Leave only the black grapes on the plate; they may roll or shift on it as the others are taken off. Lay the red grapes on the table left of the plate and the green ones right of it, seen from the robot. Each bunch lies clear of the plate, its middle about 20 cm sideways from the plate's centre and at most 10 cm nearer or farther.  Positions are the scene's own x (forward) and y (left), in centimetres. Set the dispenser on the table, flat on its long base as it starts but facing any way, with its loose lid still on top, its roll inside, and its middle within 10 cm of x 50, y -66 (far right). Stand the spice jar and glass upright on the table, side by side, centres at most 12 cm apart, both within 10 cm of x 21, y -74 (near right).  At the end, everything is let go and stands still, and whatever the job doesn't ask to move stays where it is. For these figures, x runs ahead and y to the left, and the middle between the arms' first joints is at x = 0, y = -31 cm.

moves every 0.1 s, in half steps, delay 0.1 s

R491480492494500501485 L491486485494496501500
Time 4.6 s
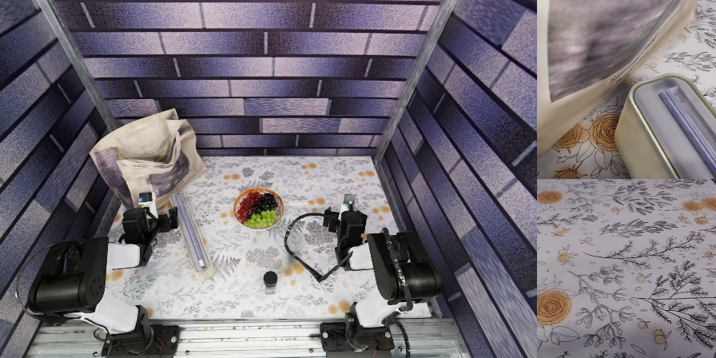C550 R572695382519537591598494482095 L408695381498543590599490507094

R479458484487498501485 L482472469490492501500
R462454471476498504492 L472458451487488501500
R444464462467496507500 L464458441483484501500
R437500446451498506500 L459478431476482501500
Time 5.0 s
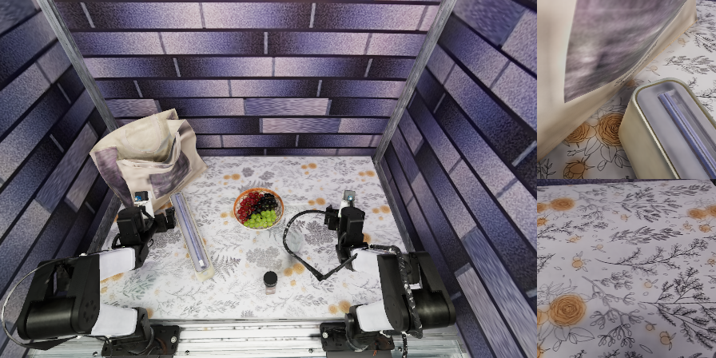C550 R568686380516539591599495485080 L406689377496544590599491509094

R442530432440500504500 L459494426471482501500
R446532425438502503500 L459498424470482502500
R449524424441504503500 L459496424470484502500
R451514424443504504500 L459490424470484502500
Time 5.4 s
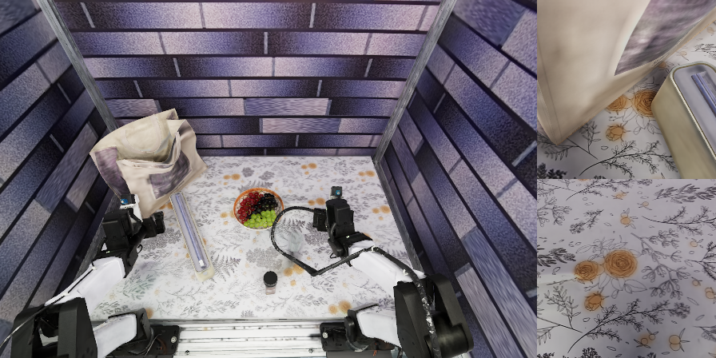C550 R556686373510559580600496491080 L400685367488552585598492519094

R451506424446504503500 L460488422472486503500
R451504424446504503500 L462488421473486502500
R450508423444504502500 L467492422473488502500
R449512420442502501500 L471494430476490501500
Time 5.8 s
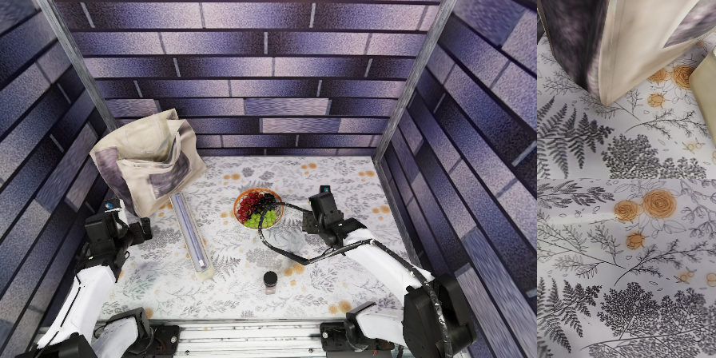C550 R545684365506576564600497494080 L393681356479559578596495529094

R449510420444502502500 L477494440477494502500
R467508436457502501500 L486496458483498501500
R471506441461502501500 L499496476489502502500
R473504445464502501500 L505496489494504501500
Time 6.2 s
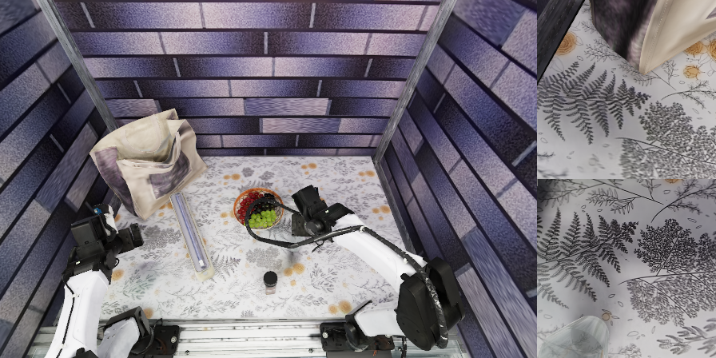C550 R537684357504589546600498496080 L388681348474566570593498535094

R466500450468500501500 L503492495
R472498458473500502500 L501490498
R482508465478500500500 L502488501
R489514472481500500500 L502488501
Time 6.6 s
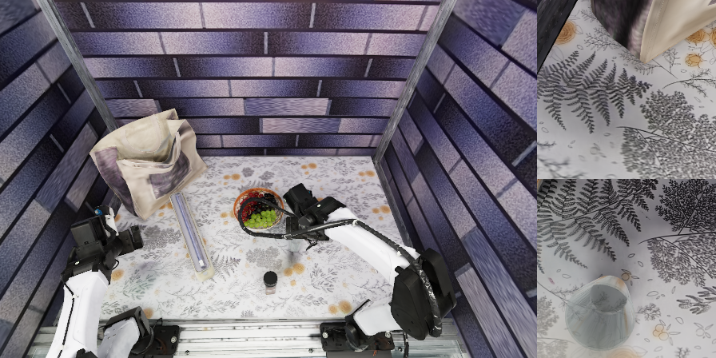C550 R532684351502594534600499497080 L389681347475568569594499535094

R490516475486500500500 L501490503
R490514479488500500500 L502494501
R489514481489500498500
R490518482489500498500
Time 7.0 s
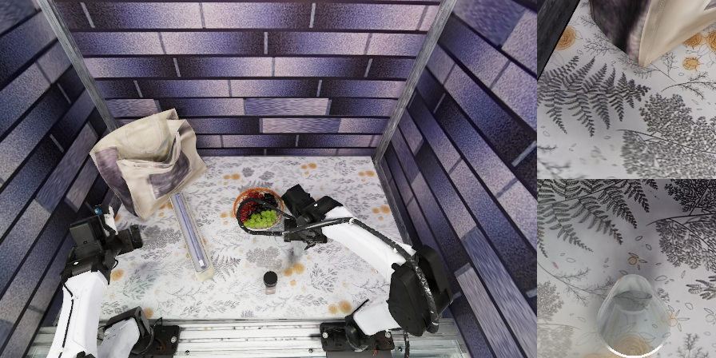C550 R530686349501596529600500497080 L389680347475567570594500534094

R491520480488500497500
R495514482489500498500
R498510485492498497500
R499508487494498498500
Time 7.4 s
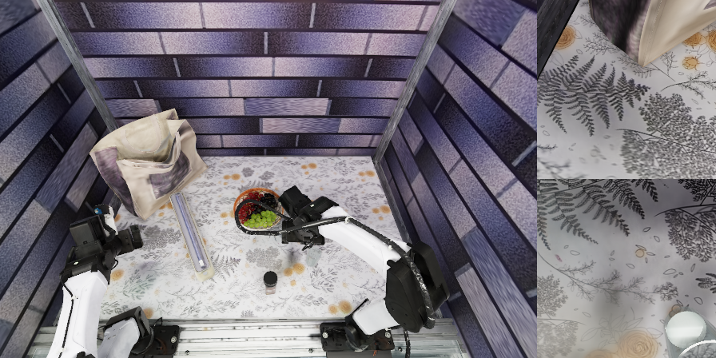C550 R529688348500596527600500497080 L389680347475567570594500534094

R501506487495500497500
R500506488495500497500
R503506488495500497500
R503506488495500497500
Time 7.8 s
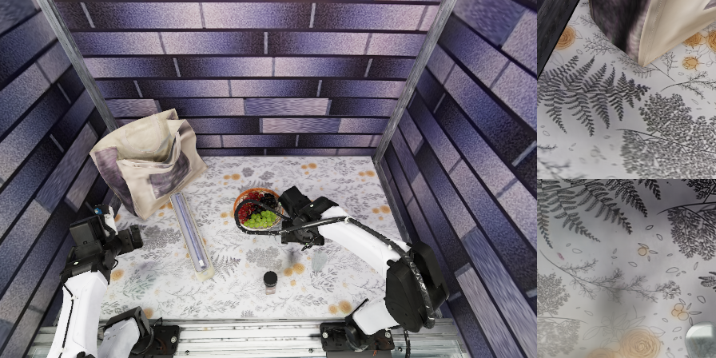C550 R529688348500597526600501497080 L389680347475567570594500534094

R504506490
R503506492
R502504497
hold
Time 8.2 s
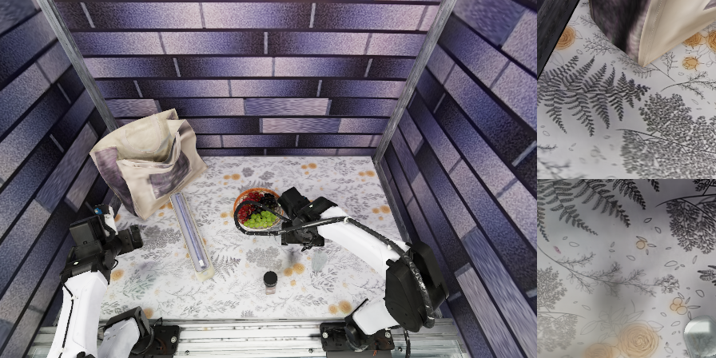C550 R529688347501597525600500497080 L389680347475567570594500534094

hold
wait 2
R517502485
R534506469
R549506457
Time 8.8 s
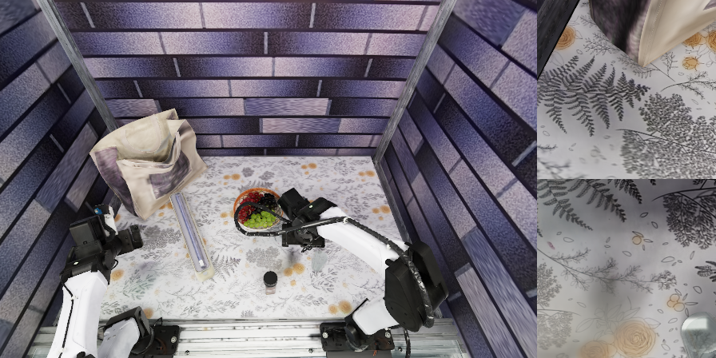C550 R530690345503597523600498497080 L389680347475567570594500534094

R549494460505498503500
R533488478507498504500
R532492480
R532498480
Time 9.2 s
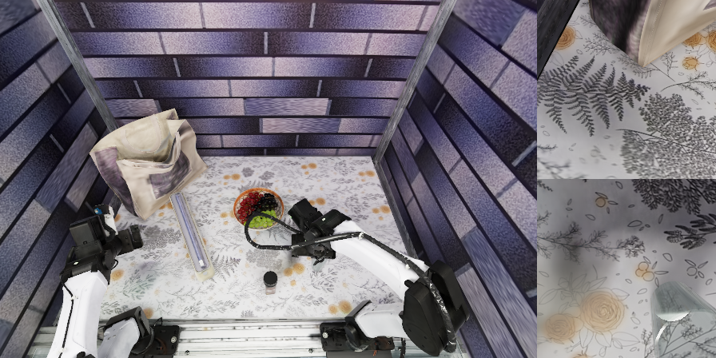C550 R536691338502597523600499497080 L389680347475567570594500534094

R534500477
R524494485
R519494489
R518494490
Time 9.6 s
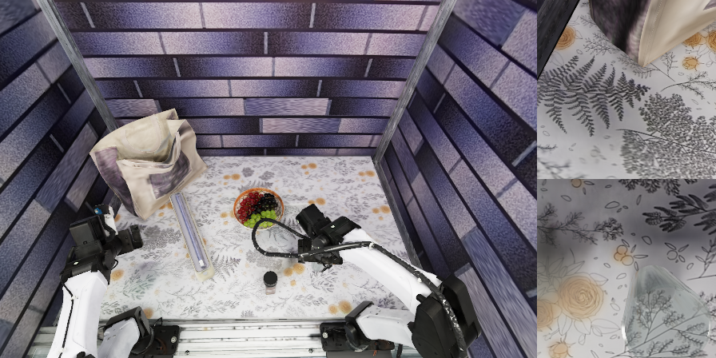C550 R541692334502597523600499497080 L389680347475567570594500534094

R519496489
R518494490
R518496490
R518496490
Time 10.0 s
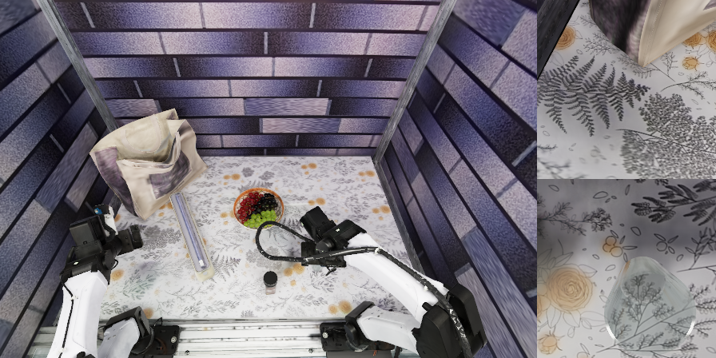C550 R543692332502597523600499497080 L389680347475567570594500534094

R515496491
R510494495
R506494499
R504494500
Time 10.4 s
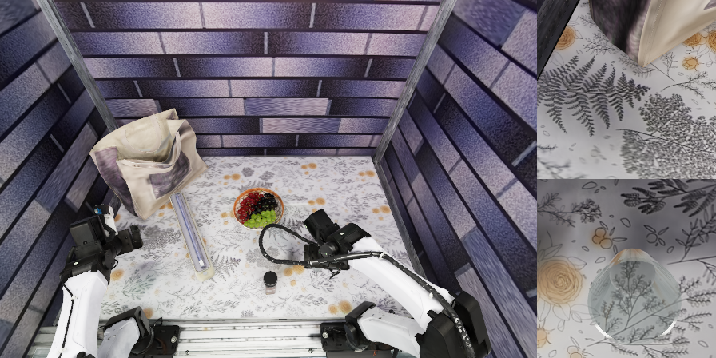C550 R545692331502597523600499497080 L389680347475567570594500534094

R503496502
R503496502
R503494502
R503494502
R501496503
hold
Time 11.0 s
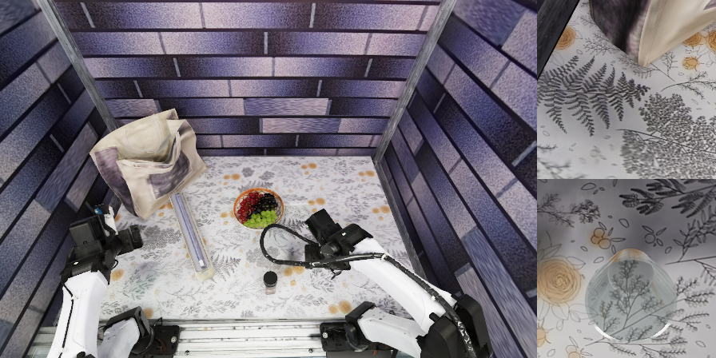C550 R545692331501597524600500497080 L389680347475567570594500534094

hold
hold
R501520513
R502540523
R500538522
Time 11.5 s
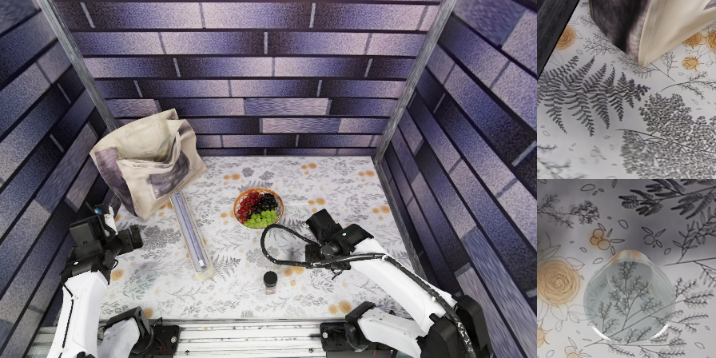C550 R546693331501597524600499497080 L389680347475567570594500534094

R494536527
R491528532505498503500
R493530533505498503500
R493528529
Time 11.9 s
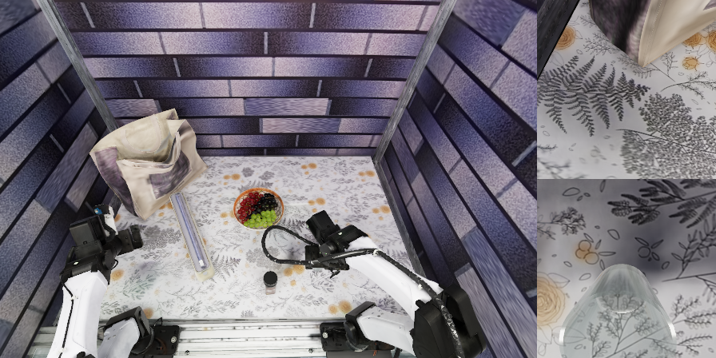C550 R547699333502598522600498497080 L389680347475567570594500534094

R493522526505498503500
R491518525505498503500
R493518522
R493518519
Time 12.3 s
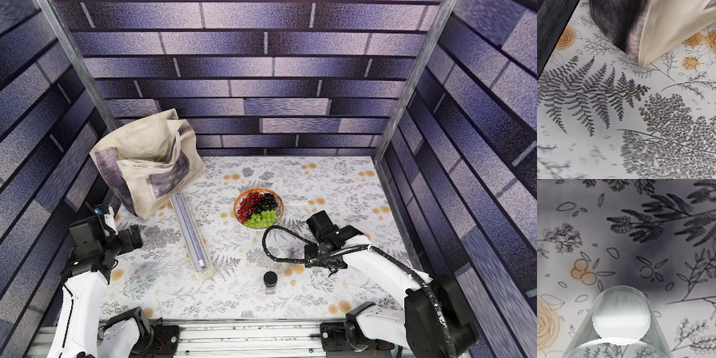C550 R547703336502597522600499497080 L389680347475567570594500534094

R495518518
R494514517
R495510516
R495506511
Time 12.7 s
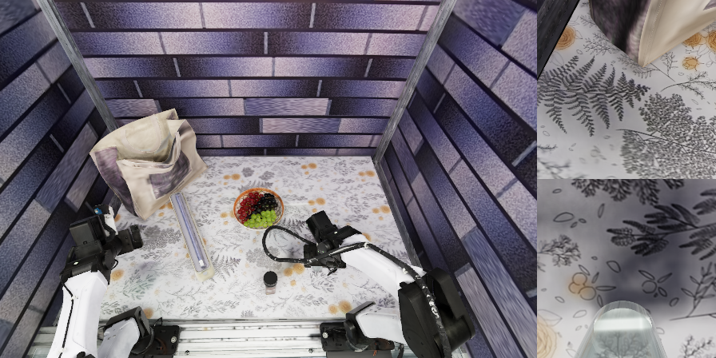C550 R547705337501597522600499498080 L389680347475567570594500534094

R496504510
R497504505
R497502505
R497502505
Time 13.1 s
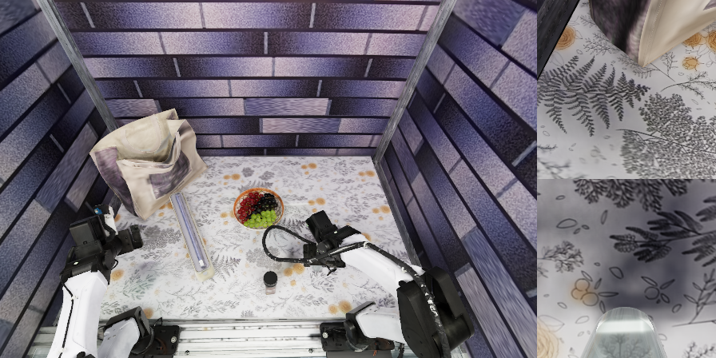C550 R546705338501597523600499498080 L389680347475567570594500534094

R497502505
R498502503
hold
hold
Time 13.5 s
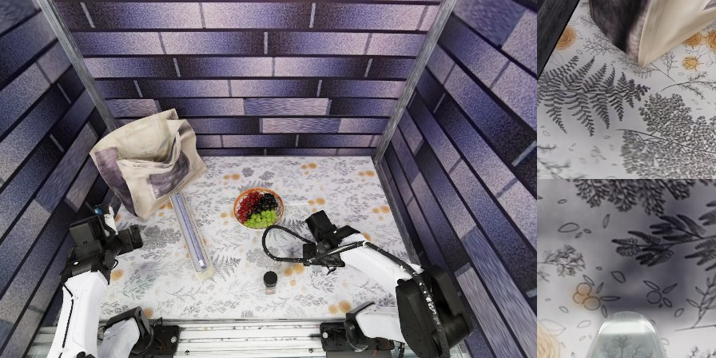C550 R546706338501597524600500498080 L389680347475567570594500534094

hold
hold
R500500500500500500495
R500500500500500500495
R500500500500500500490
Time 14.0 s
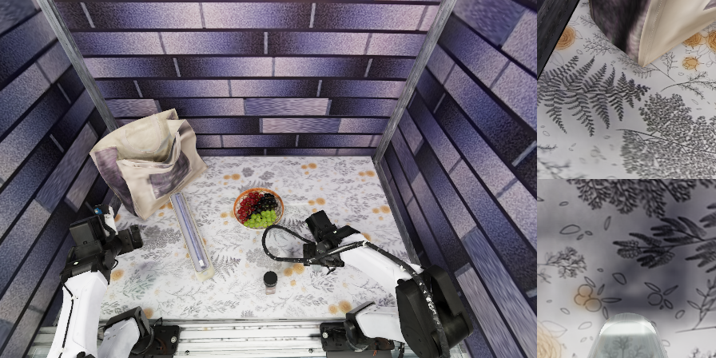C550 R546706339501597524600500498077 L389680347475567570594500534094

R500500500500500500490
R500500500500500500490
R500500500500500500490
R500500500500500500490
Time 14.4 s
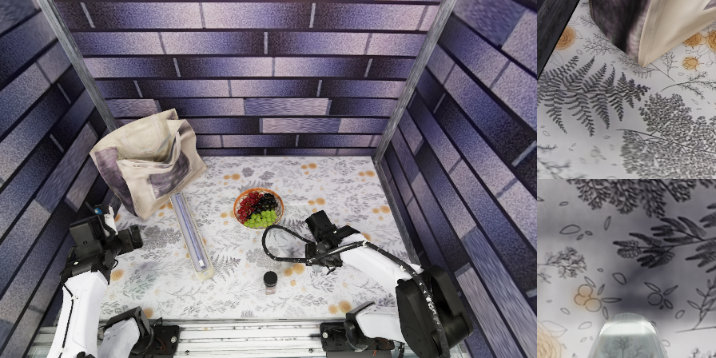C550 R546706339501597524600500498063 L389680347475567570594500534094

R500500500500500500490
R500500500500500500490
R500500500500500500490
R500500500500500500490
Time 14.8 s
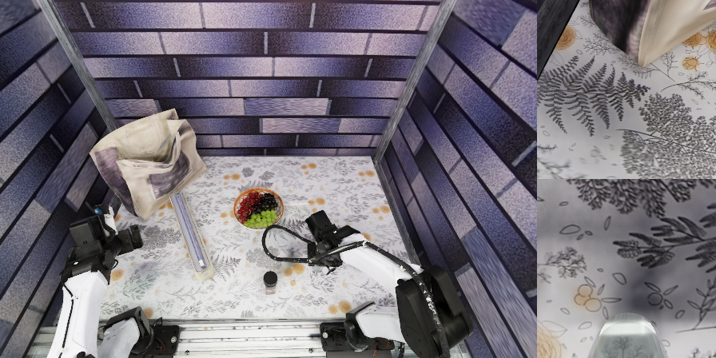C550 R546706339501597524600500498048 L389680347475567570594500534094

R500500500500500500490
R500500500500500500490
R500500500500500500495
R506474499500502500495
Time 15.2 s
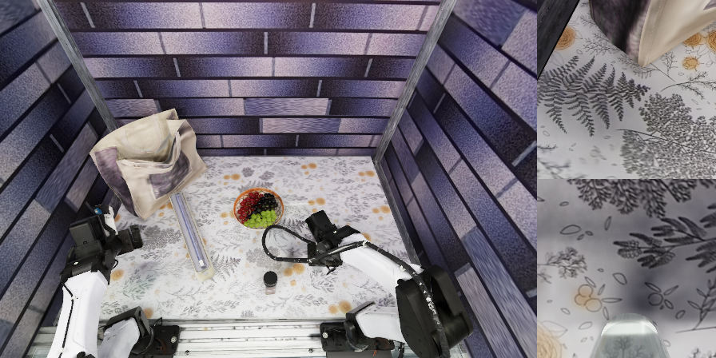C550 R546706339501597524600500498045 L389680347475567570594500534094

R510450499500502500495
R533436500500508500505
R552428505504512500500
R572448499503514499500
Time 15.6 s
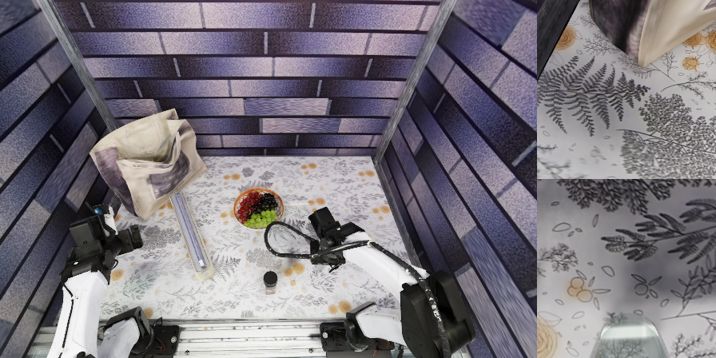C550 R549701339501597523600500494045 L389680347475567570594500534094

R581470492499512497500
R584482492498512499500
R583488493498510499500
R581490492500508500500
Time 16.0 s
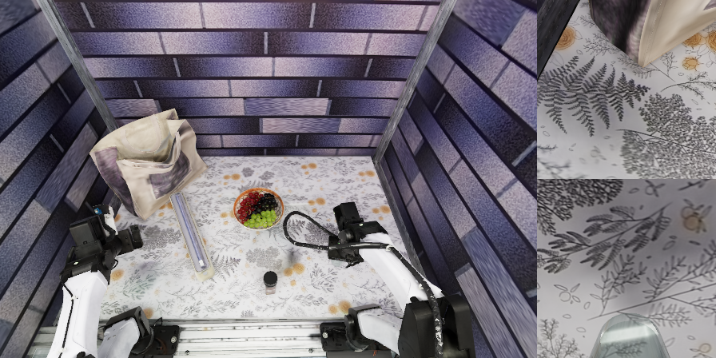C550 R563697339505597524598499481045 L389680347475567570594500534094

R578492493500506500500
R576494492500506500500
R577494495502506501500
R576494496502506501500
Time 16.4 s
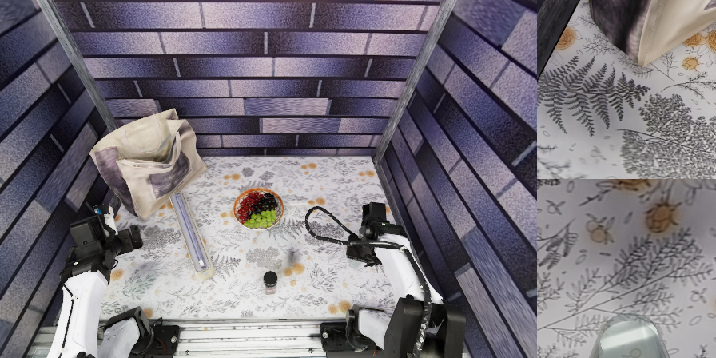C550 R578697338508597522596499470045 L389680347475567570594500534094

R577494502502508501500
R579490510504506500500
R584484518508508498500
R586482524510508495500
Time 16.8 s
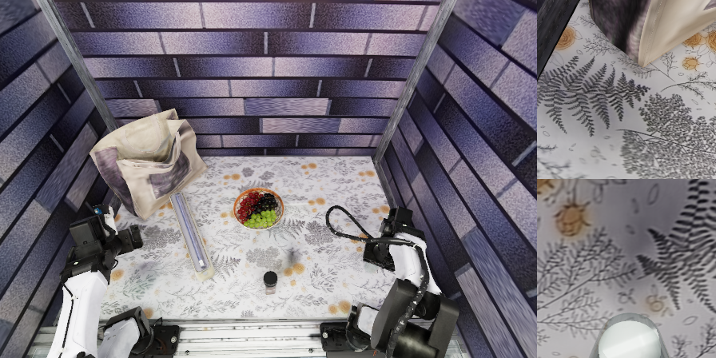C550 R591699335508598518592500461045 L389680347475567570594500534094

R580486523510506495500
R560488522509502496500
R545498522509500496500
R535504523509498496500
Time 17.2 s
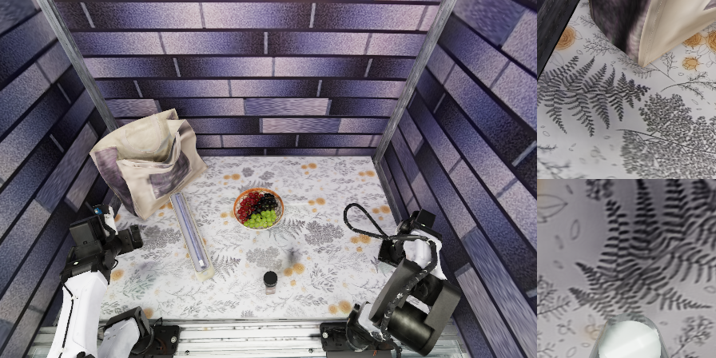C550 R602700335509598517589500454045 L389680347475567570594500534094

R531510522509500496500
R529510518509500496500
R518504516509500496500
R509508513507498497500
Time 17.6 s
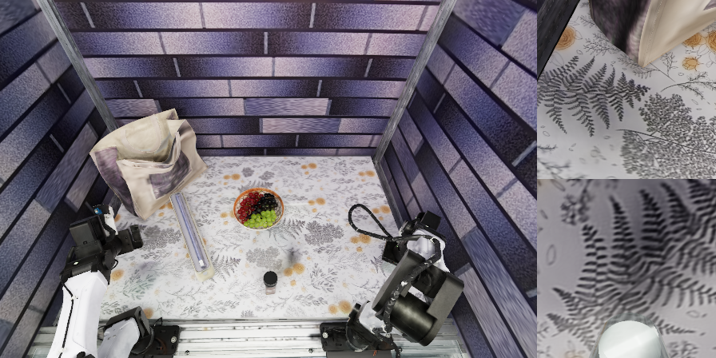C550 R606702336511598519588500453045 L389680347475567570594500534094

R505510510
R504514509
R504514509
R504514509
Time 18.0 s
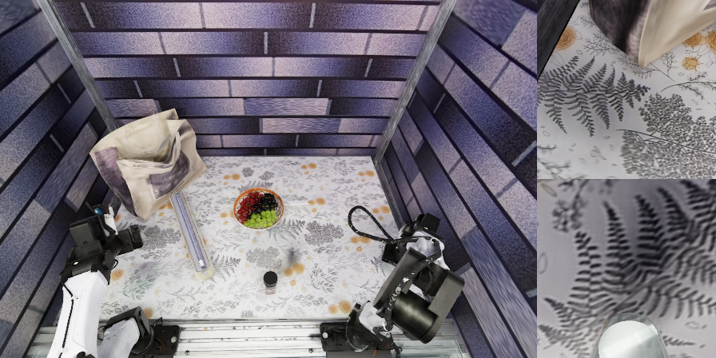C550 R607705336511597520589499453045 L389680347475567570594500534094

R504510509
R505506508
R501506503
R499506502
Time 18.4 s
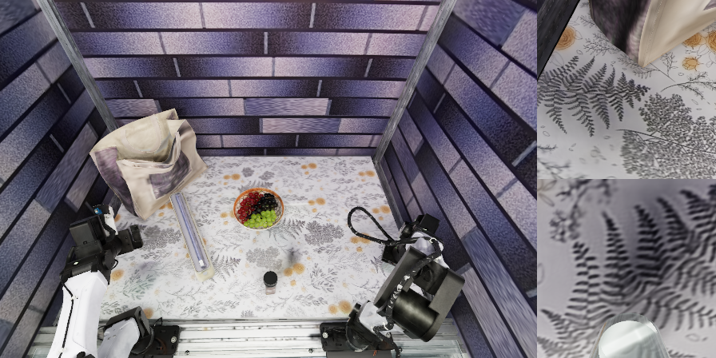C550 R607705337512597521589499454045 L389680347475567570594500534094

R497506501
R497506501
R497506501
R498506499
R497506498
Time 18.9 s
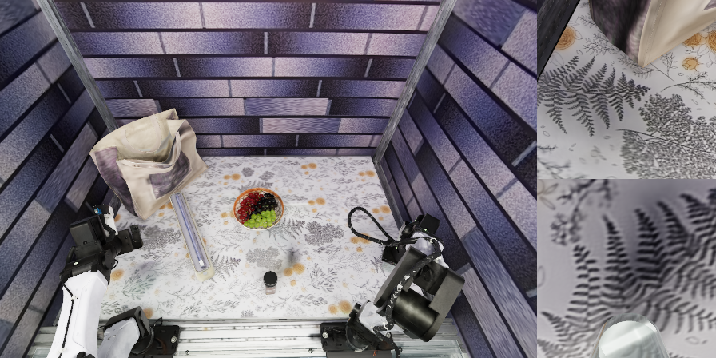C550 R608705338512597522589499454045 L389680347475567570594500534094

R497506498
R497506498
R497506498
R497506498498500503532
R497506498498500503532
R497502498499500502519
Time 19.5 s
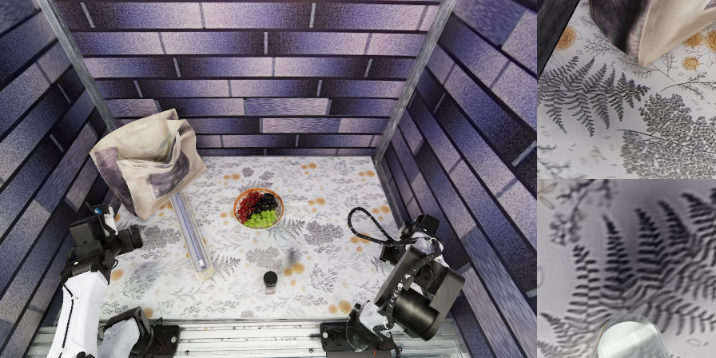C550 R607706337511597521589500454066 L389680347475567570594500534094

R499492502
R496464500
R493438496
R477418492501494498500
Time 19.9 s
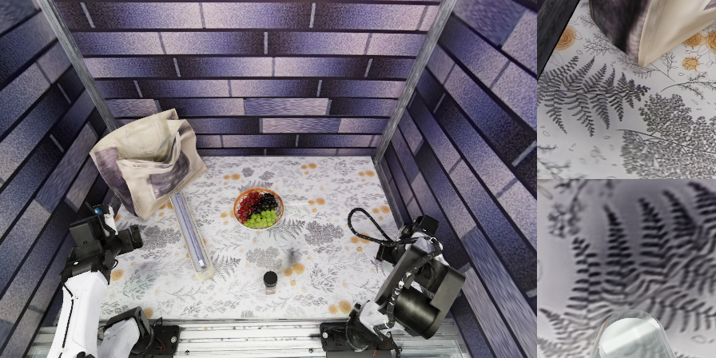C550 R607706337510597520589500454076 L389680347475567570594500534094

R465408492501490498500
R441428481494484501500
R421446475489478502500
R411464469486476503500
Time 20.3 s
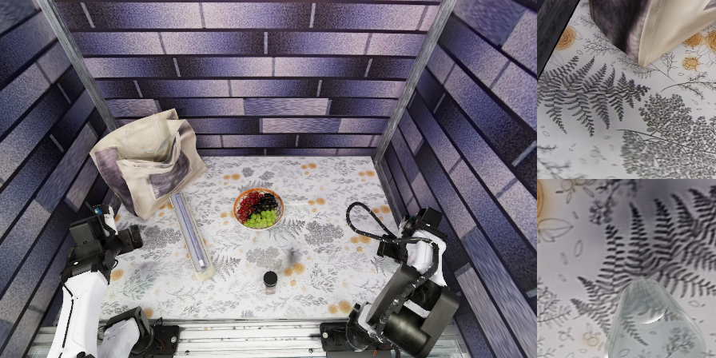C550 R602695336511597523591500459076 L389680347475567570594500534094

R412472467487476501500
R416476465488478500500
R417482463487480499500
R416486461485482498500
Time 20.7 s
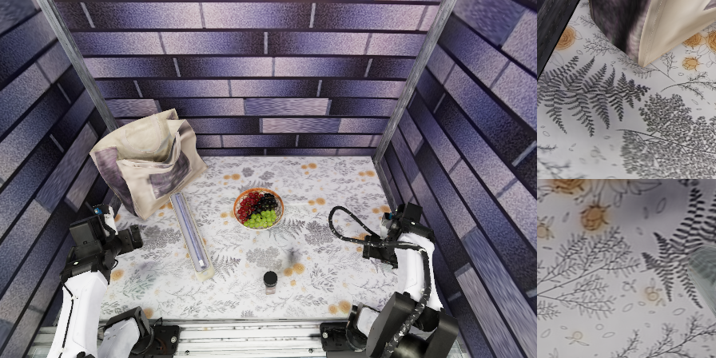C550 R587690334505597522597500475076 L389680347475567570594500534094

R418490457483482496500
R421490457485484498500
R424488456486486496500
R424488459486486496500
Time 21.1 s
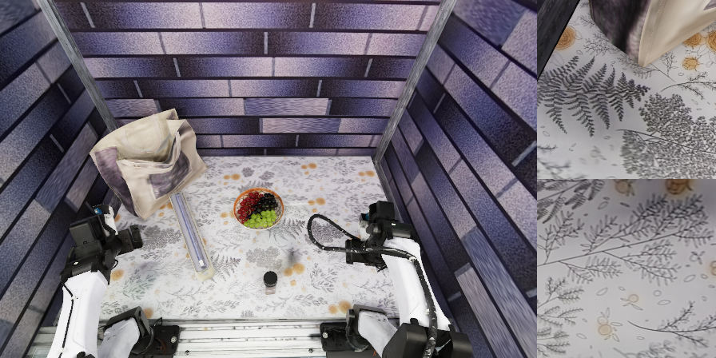C550 R572688330502598518600500492076 L389680347475567570594500534094

R428484461487488494500
R432480466490488494500
R432474473493490493500
R431474477494490494500
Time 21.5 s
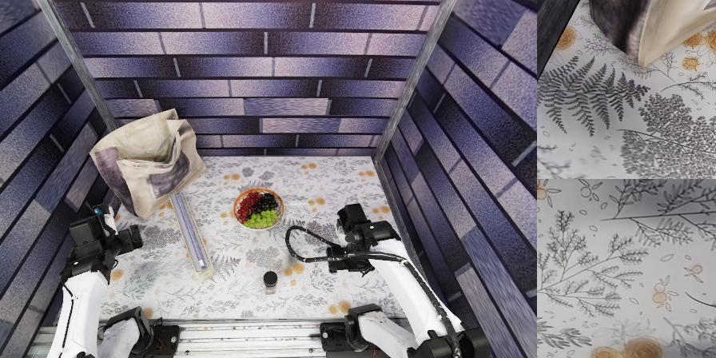C550 R558687325500599512600499507076 L389680347475567570594500534094

R431476477494490494500
R431476477494490494500
R430474479494488494500
R429474481496488495500
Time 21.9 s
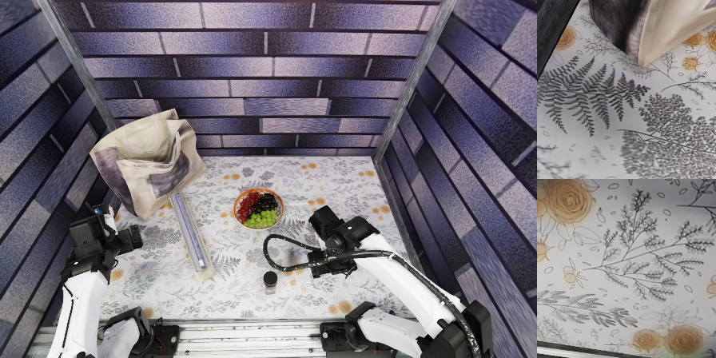C550 R544685321499600508598499520076 L389680347475567570594500534094

R427474480496486495500
R427476480496486495500
R425476480496484495500
R423476479495484497500
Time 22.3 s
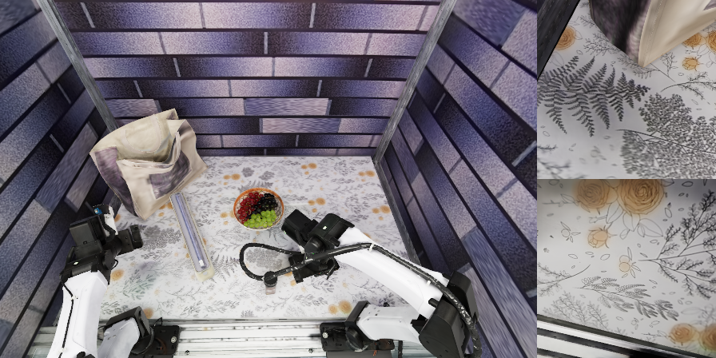C550 R531683318500600505595499533076 L389680347475567570594500534094

R424476478495484497500
R451480483497490498500
R458482485497490498500
R463482483497492498500
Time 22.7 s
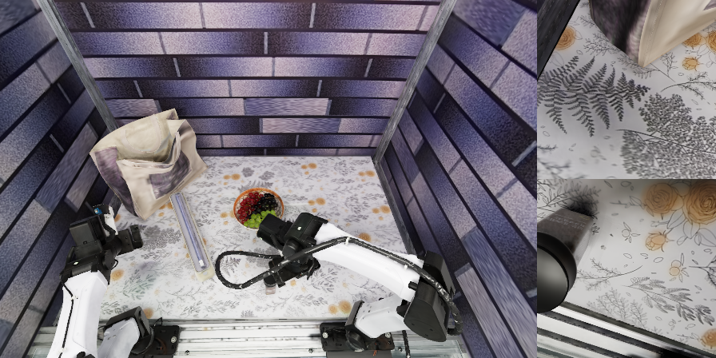C550 R520681316500600502591499542076 L389680347475567570594500534094

R458480485497490498500
R465484487499492497500
R479494489499494497500
R485502490
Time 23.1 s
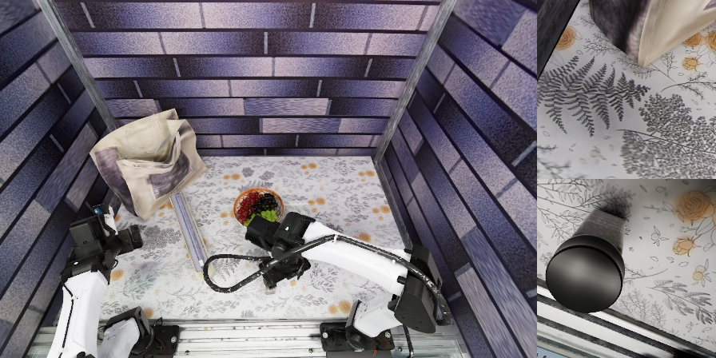C550 R513680314500600501588500547076 L389680347475567570594500534094

R488506492499496497500
R487508494
R484508495501496498500
R484510495
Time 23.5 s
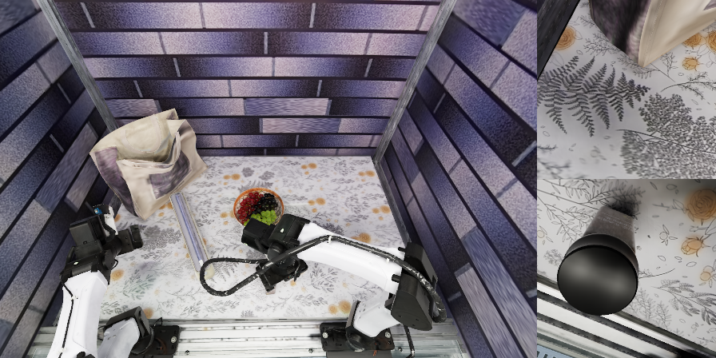C550 R512681313500600500587500549076 L389680347475567570594500534094

R484512495499496497500
R490510496
R495504497
R498500496
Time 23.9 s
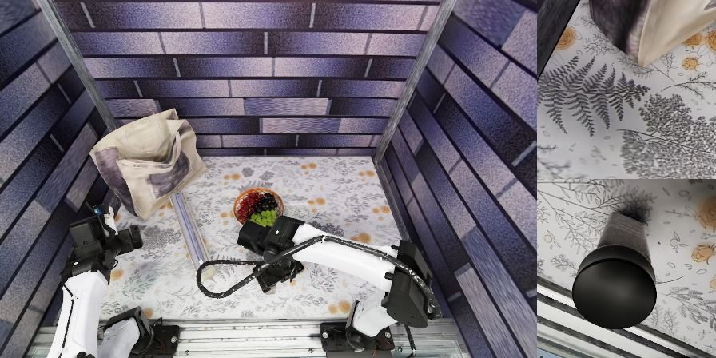C550 R509683313500600499586500550076 L389680347475567570594500534094

R500500496
R500500496
R500500496
hold
hold
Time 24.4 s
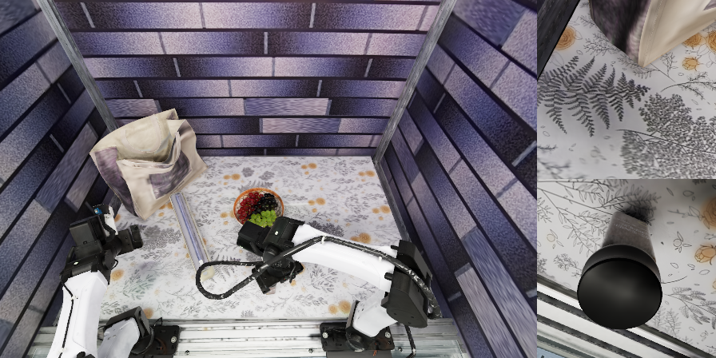C550 R509683313500600499586500551076 L389680347475567570594500534094

hold
hold
hold
hold
